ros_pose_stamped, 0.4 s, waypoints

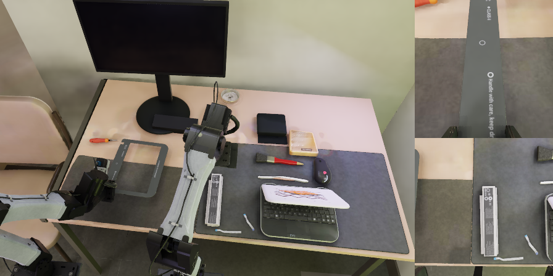R 272 -281 304, 47 -1 -89, -3 -100 -1, 92. L 307 95 63, 78 -2 -62, -7 -100 -4, 37. Camera -288 -311 1076, 63 5 -77, 7 -100 0
right_pose: {position: {x: 0.2720, y: -0.2805, z: 0.3044}, orientation: {x: 0.971, y: -0.017, z: 0.240, w: 0.001}}
right_gripper: {position: 0.0922}
left_pose: {position: {x: 0.3068, y: 0.0949, z: 0.0626}, orientation: {x: -0.900, y: 0.039, z: -0.435, w: 0.005}}
left_gripper: {position: 0.0369}

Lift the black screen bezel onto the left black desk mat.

right_pose: {position: {x: 0.2720, y: -0.2805, z: 0.3045}, orientation: {x: 0.971, y: -0.017, z: 0.240, w: 0.001}}
left_pose: {position: {x: 0.3017, y: 0.0478, z: 0.0445}, orientation: {x: -0.894, y: 0.009, z: -0.447, w: 0.017}}
left_gripper: {position: 0.0000}
